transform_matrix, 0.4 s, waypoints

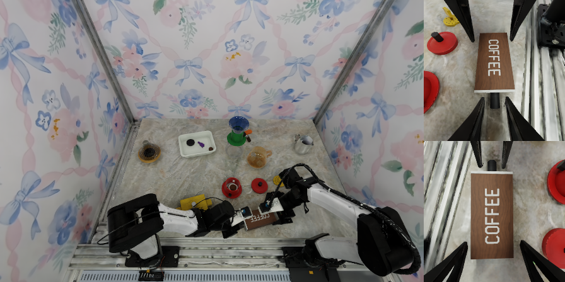R 159 -175 40, -10 43 -90, 97 26 2, 87. L 120 -38 37, 19 -72 -67, -97 -25 0, 33. Camera -120 83 879, 63 0 -78, 0 -100 1
right matrix: -0.239 0.966 -0.100 0.159 0.867 0.259 0.426 -0.175 0.438 0.015 -0.899 0.040; gripper: 0.087
left matrix: 0.164 -0.969 0.186 0.120 -0.651 -0.248 -0.717 -0.038 0.741 -0.004 -0.671 0.037; gripper: 0.033

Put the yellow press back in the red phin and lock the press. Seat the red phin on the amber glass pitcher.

right matrix: -0.039 0.997 -0.063 0.172 0.909 0.062 0.412 -0.191 0.415 -0.041 -0.909 0.073; gripper: 0.077
left matrix: 0.225 -0.906 0.358 0.132 -0.554 -0.422 -0.718 -0.020 0.802 -0.037 -0.597 0.073; gripper: 0.034
